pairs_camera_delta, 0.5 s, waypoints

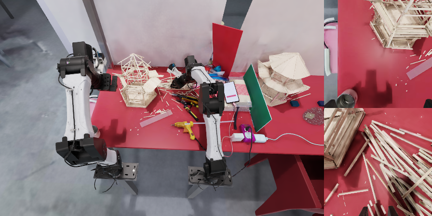R 70 -144 1055, -58 25 78, 59 -53 61, 23. L -250 -96 726, 4 9 100, 100 5 -4, 95. Camera 849, 0 -57 -82

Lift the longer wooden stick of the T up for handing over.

R: position x=-22 y=+2 z=+15 rotation rx=+1.4 ry=-4.4 rz=-2.0 grip=-1
